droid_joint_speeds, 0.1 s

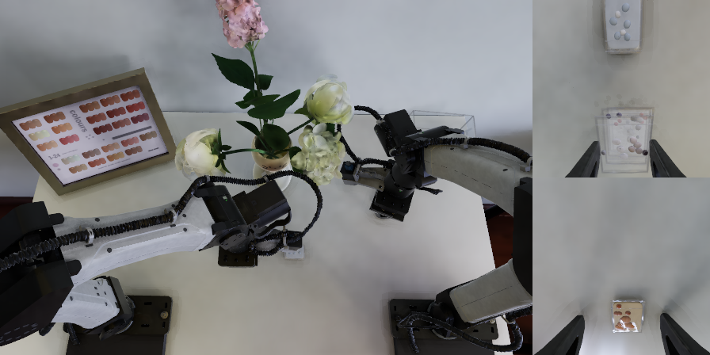R joints 19 97 50 -45 0 -50, 240 -229 14, -3 -1 -100, 93 -37 -3, 67. L joints -60 90 51 -44 3 31, 130 70 45, 1 -11 -99, -100 2 -1, 45. Camera -19 27 791, 37 1 -93, 1 -100 0

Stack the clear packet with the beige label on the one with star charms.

[0.00, 0.00, 0.00, 0.00, 0.00, 0.00, 0.28, 0.00, -0.02, -0.04, 0.01, 0.00, 0.00, 0.65]
